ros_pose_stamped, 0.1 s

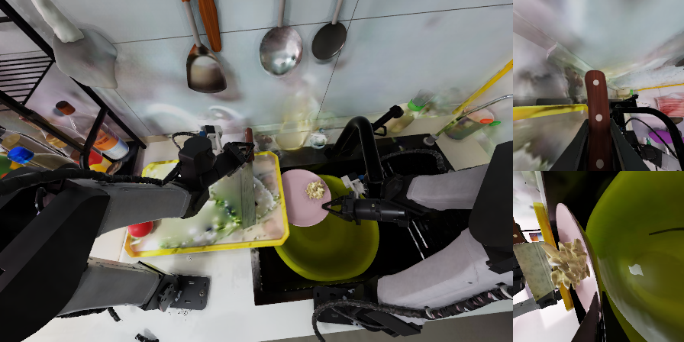R 247 -191 -18, 18 81 -56, -13 -55 -83, 5. L 379 55 95, 75 -58 -33, 2 -47 88, 27. Camera 66 -9 551, 46 7 -88, 7 -100 -4
right_pose: {position: {x: 0.2471, y: -0.1908, z: -0.0184}, orientation: {x: -0.878, y: 0.099, z: -0.048, w: 0.465}}
right_gripper: {position: 0.0049}
left_pose: {position: {x: 0.3786, y: 0.0546, z: 0.0951}, orientation: {x: 0.784, y: 0.219, z: 0.348, w: 0.464}}
left_gripper: {position: 0.0272}

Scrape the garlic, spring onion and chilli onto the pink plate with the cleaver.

right_gripper: {position: 0.0000}
left_pose: {position: {x: 0.3887, y: 0.0274, z: 0.1095}, orientation: {x: 0.768, y: 0.223, z: 0.376, w: 0.469}}
left_gripper: {position: 0.0029}
